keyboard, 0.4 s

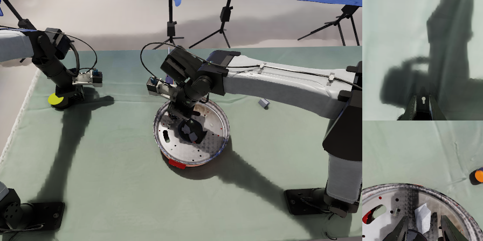R -4 513 296, -36 93 12, 32 0 95, 45. L -350 572 382, 11 99 0, 24 -3 -97, 18. Camera 589, 3 89 45, 100 -3 0

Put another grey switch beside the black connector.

R> f2
